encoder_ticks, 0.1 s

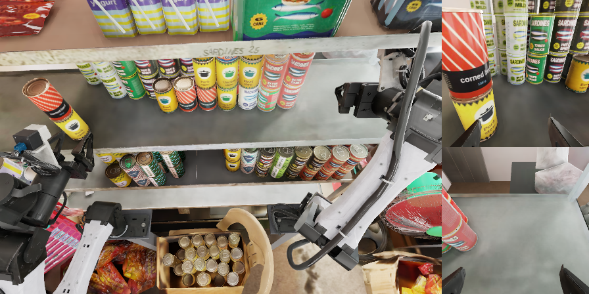R joints -42 59 103 -87 -34 -25, 191 -355 428, 83 1 -55, 0 -100 -3, 92. L joints -8 10 54 -48 1 0, 133 292 374, 99 -15 -6, -15 -99 1, 64. Camera -165 -45 839, 48 1 -88, -3 -100 -2
1569,2718,3224,1054,1660,1758,92,1961,2157,2661,1497,2060,2049,64

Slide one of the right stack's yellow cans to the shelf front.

1569,2718,3224,1054,1660,1758,92,1812,2204,2700,1519,2052,2049,64
